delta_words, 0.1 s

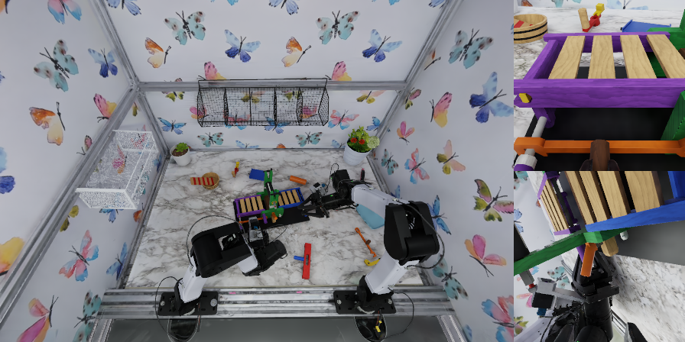R 183 767 424, -86 51 -2, 49 83 -26, 34. L -21 855 395, -21 25 94, 98 1 22, 11. Camera 881, 0 78 63, 100 0 0

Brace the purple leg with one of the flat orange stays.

R right 0 open 1 L down 1 tipaway 0 open 13
